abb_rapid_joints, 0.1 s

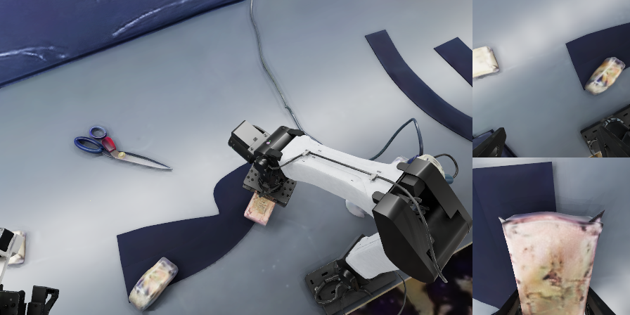R joints 21 91 55 -55 0 73, 239 -139 46, -2 0 -100, -79 -61 1, 59. L joints 38 79 84 -88 16 67, 215 338 223, 25 -16 -95, -50 -87 1, 94. Camera 66 25 801, 35 -16 -92, -42 -91 0
T_ROB_R: MoveAbsJ [20.5,91.0,55.3,-55.0,-0.1,72.9], vmax, fine, tool0;
T_ROB_R: g_MoveTo 58.7;
T_ROB_L: MoveAbsJ [38.0,79.2,83.6,-88.2,16.4,67.0], vmax, fine, tool0;
T_ROB_L: g_MoveTo 93.6;

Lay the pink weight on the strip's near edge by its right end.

T_ROB_R: MoveAbsJ [20.5,92.0,53.3,-52.0,0.1,73.9], vmax, fine, tool0;
T_ROB_R: g_MoveTo 18.6;
T_ROB_L: g_MoveTo 94.4;
